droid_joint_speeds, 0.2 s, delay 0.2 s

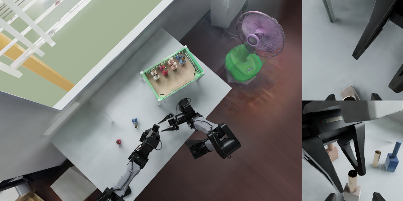R joints 7 87 21 19 -73 -48, 222 -114 86, 8 97 -21, 100 -8 2, 43. L joints -63 96 50 1 -6 -8, 219 -64 71, 43 -57 -70, -80 -61 1, 42. Camera 194 -35 1322, 15 -8 -99, -46 -89 0

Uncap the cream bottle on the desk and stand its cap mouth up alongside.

[0.00, 0.00, 0.00, 0.00, 0.00, 0.00, 0.39, 0.00, 0.00, 0.00, -0.01, 0.00, 0.00, 1.00]
